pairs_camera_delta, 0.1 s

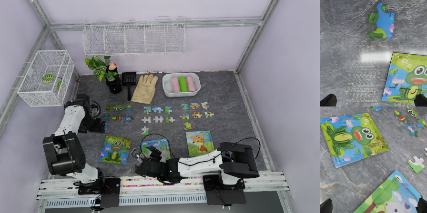R -88 248 872, -58 -14 80, 54 -81 24, 91. L -347 134 949, 0 55 84, 100 1 -1, 91. Camera 970, 0 -53 -85

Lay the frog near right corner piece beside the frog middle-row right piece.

R: position x=+0 y=+0 z=+0 grip=+1 | L: position x=+0 y=-2 z=+1 rotation rx=+0.6 ry=+0.1 rz=+0.0 grip=+1
